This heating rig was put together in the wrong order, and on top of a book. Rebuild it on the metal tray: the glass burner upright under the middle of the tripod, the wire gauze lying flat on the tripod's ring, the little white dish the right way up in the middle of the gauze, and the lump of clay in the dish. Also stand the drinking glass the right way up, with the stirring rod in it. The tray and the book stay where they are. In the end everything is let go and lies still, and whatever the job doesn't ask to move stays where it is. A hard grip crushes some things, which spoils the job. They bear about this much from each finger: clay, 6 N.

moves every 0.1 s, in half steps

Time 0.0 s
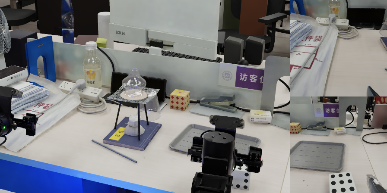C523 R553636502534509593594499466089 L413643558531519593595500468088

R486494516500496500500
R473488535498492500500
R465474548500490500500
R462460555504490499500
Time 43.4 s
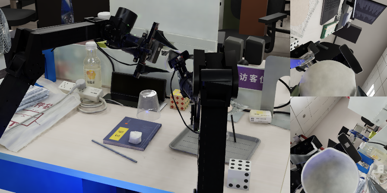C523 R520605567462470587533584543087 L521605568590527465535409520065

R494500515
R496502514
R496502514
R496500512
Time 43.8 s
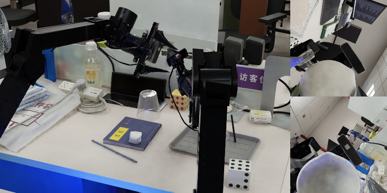C523 R519604569462470588533584543087 L521605568590527465535409520065

R497502508
R499502504
R502504502
R502504502
R502502502
R502504502
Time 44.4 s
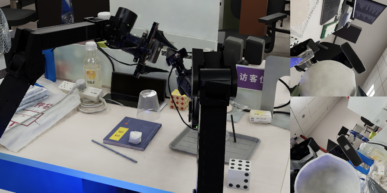C523 R519604570462470588533584542087 L521605568590527465535409520065

hold
hold
hold
R498500500500500500494
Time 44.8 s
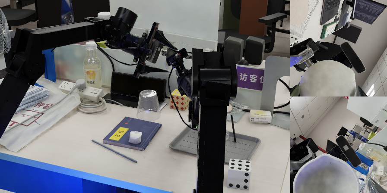C523 R519604570463471588533585542087 L521605568590527465535409520065

R498500500500500500494
R500500500500500500488
R500500500500500500488
R500500500500500500488
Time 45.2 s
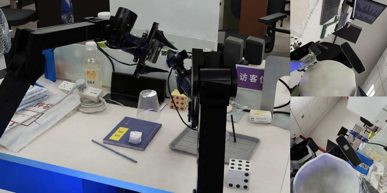C523 R519604570463471588533585542073 L521605568590527465535409520065

R500500500500500500488
R500500500500500500488
R502502500500502500488
R502500500500502500494
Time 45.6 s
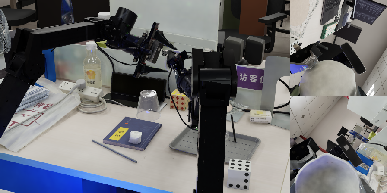C523 R519604570463471588533584542067 L521605568590527466536409520065

R500500500500500500494
R500502500500500500494
R502500500500500500504
R500500500
hold
L500500500500500500523
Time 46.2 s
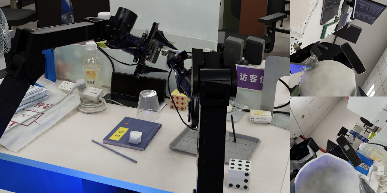C523 R519604570463471588533585542067 L521605568590527465536409520069

L500500500500500500523
L500502502500498502515
L499502504
L499502504
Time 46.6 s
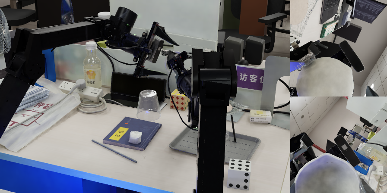C523 R519605570463471588533585542067 L521604568590527465535409520087

L499504504
L500504502
L483498510
L463494517
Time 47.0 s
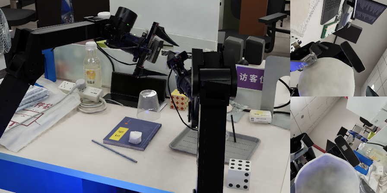C523 R519605570463471588533585542067 L521605568590528465536409521087

R504502501495500495500 L450496523508502501500
R510506499489500490500 L443500533516504500500
R518512500480500481500 L460516529528506502500
R524516499475500476500 L478534525536508505500
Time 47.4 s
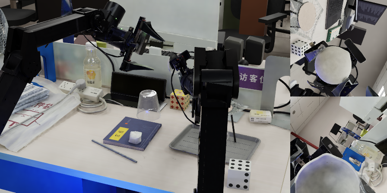C523 R522606570462481590539585534067 L511604575589532469536407508087

R524522499472500472500 L491550525539508507500
R524526499470498470500 L493554525541508508500
R524528499468498469500 L492550529543508508500
R527528498468498469500 L492548529546508506500
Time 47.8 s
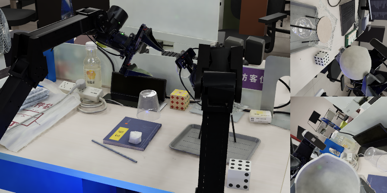C523 R528610570461505592555582519067 L510612579586544474540410481087

R527528496466498471500 L492550529544508506500
R527528496466498471500 L494550531544506506500
R525528493468498469500 L493548533546506506500
R525528493468498469500 L493546533546506506500
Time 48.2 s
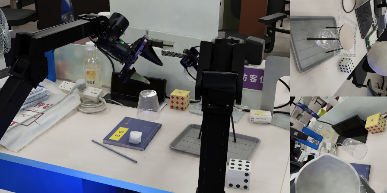C523 R533614570464530588569572504067 L509622584583554483543421457087

R529530494468498469500 L495534534548508505500
R529534494466498471500 L495532534548508503500
R529534492466500471500 L493536533548508505500
R530532490466500471500 L495534536548508503500
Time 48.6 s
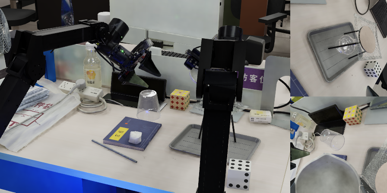C523 R539618570472553580582557491067 L507629590580560495542437435087

R530530490466500471500 L490532541548508503500
R530532490464498471500 L486532546548506503500
R530532488466498471500 L476532555548506505500
R526530487466498471500 L469530566548506505500
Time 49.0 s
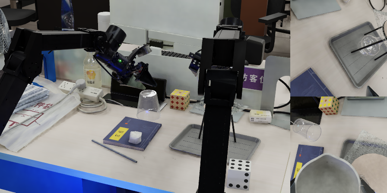C523 R546622570484572568591538481067 L504637597578562508540460418087

R514520488476498481500 L477518547532504502500
R514518488478498483500 L478518545532504502500
R519518491474500480500 L472524555536506503500
R515518490478500483500 L478518543530506502500
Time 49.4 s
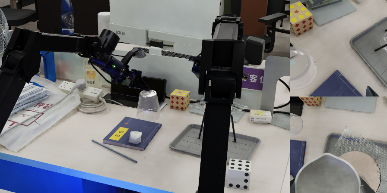C523 R549625569494582557595523477067 L499641606578561518538478410087

R516520486476500483500 L475520547530504502500
R517516490474498480500 L473528547530504502500
R515516490478500483500 L480524542526504504500
R514528486478500485500 L483518536520504503500
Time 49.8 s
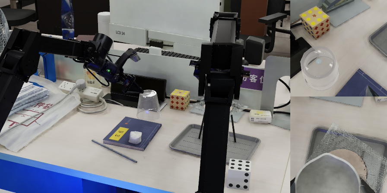C523 R553627569503588547596510476067 L495644614577558525536493407087

R514530488480500485500 L486518528516502502500
R512526489484500488500 L491514521514502500500
R506522489489500492500 L496512512508500501500
R501518492492500497500 L499508506
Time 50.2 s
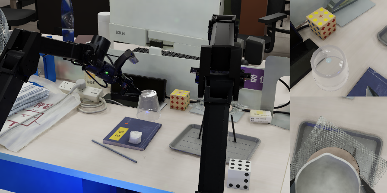C523 R555632568509591540597501475067 L494646616577557529535500406087

R499518494494498497500 L499508504
R499518496 L497508504
R501516496 L497508504
R501512496 L500506502
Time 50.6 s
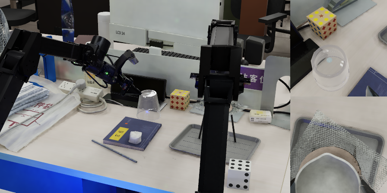C523 R555636568509592538597500476067 L494646617577557529535500406087

R501508496 L500504500
R501500496
R499496496
R499496494
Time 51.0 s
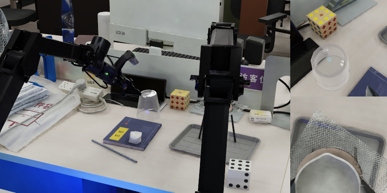C523 R555637568509592538597500476067 L494646617577557529535500406087

R499496494
R499496494
R499496494
R499496494
R499498496
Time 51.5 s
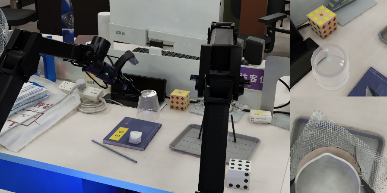C523 R555637568509592538597500476067 L493647617577557529535500406087

hold
hold
hold
hold
hold
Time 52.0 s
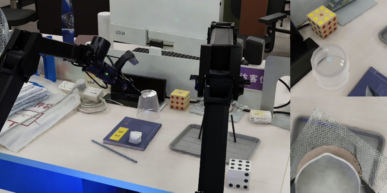C523 R555637568509592538597500476067 L493647617577557529535500406087

R500500500498502500516
R500500500498502500516
R500502500500500500510
R500508498
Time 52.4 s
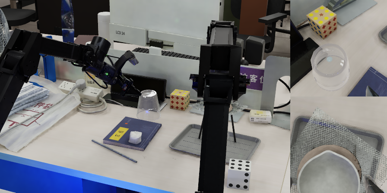C523 R555636567510592537597499476081 L493647617577557529535500406087

R502504500
R501498504
hold
R496484497
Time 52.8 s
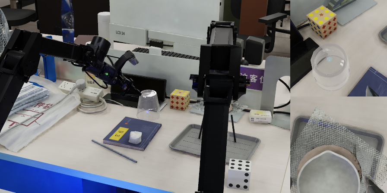C523 R555636568510592538597499476081 L493647617577557529535500406087

R491470493
R463458487
R438454483500498500500
R422466483502496498500
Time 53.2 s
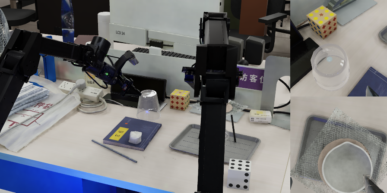C523 R547629566509592539597500478081 L493647617577557529535500406087

R423478487504498499500
R430492492504500499500
R434510495506500499500
R434520495506500499500
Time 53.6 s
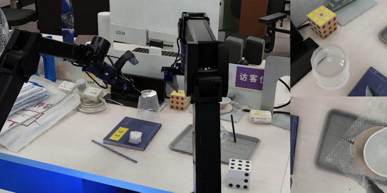C523 R532629564509591541598500480081 L493647617577557529535500406087

R434524499508500499500
R435530501508500497500
R439534500508500497500
R441536500508500499500
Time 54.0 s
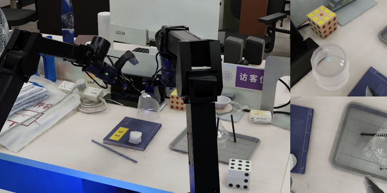C523 R519637563509590543598499482081 L493647617577557529535500406087

R461520503506500499500
R461520503508500499500
R453530502508500499500
R438540498506498499500
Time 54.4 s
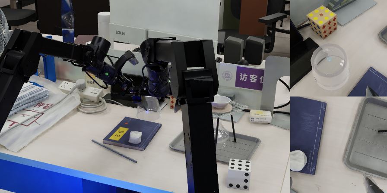C523 R512642563508589546599499483081 L493647617577557529535500406087

R455524502
R465526503
R467530502505502497500
R462532499
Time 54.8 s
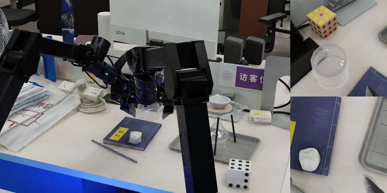C523 R502648563508587548599499485081 L493647617577557529535500406087

R466524499
R478518501
R490512501
R490512499502500498500
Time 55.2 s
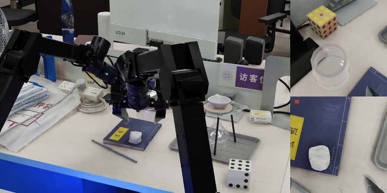C523 R498651562508587549599500485081 L493647617577557529535500406087

R490512499
R488512500
R488510500
R490512501
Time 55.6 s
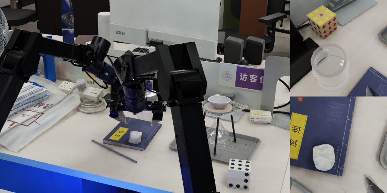C523 R495653562507586550599500485081 L493647617577557529535500406087

R488512498
R492508499
R498504500
hold
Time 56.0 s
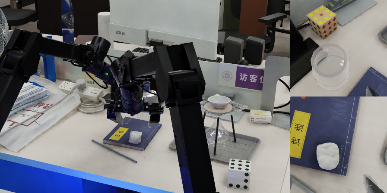C523 R494654562507586550599500486081 L493647617577557529535500406087

hold
R502504500
R502504500
hold
hold
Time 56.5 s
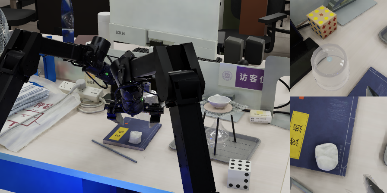C523 R494654562508586550599499485081 L493647617577557529535500406087

hold
hold
R497512506502500500475
R496524514502500500475
